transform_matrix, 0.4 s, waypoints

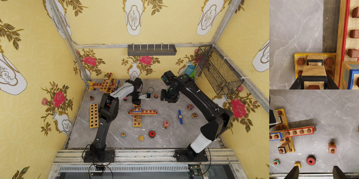R 295 -143 245, 18 12 -98, -16 -98 -15, 47. L 386 36 85, 0 -26 -97, -100 1 0, 31. Camera -141 58 882, 65 1 -76, 0 -100 -2
right matrix: 0.970 -0.163 0.182 0.295 -0.186 -0.976 0.115 -0.143 0.159 -0.146 -0.976 0.245; gripper: 0.047
left matrix: -0.009 -1.000 -0.003 0.386 -0.967 0.009 -0.256 0.036 0.256 0.001 -0.967 0.085; gripper: 0.031

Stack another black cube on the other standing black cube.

right matrix: 0.972 -0.161 0.172 0.296 -0.182 -0.977 0.113 -0.143 0.150 -0.142 -0.978 0.244
left matrix: -0.009 -1.000 -0.002 0.385 -0.968 0.009 -0.252 0.034 0.252 -0.001 -0.968 0.086; gripper: 0.000
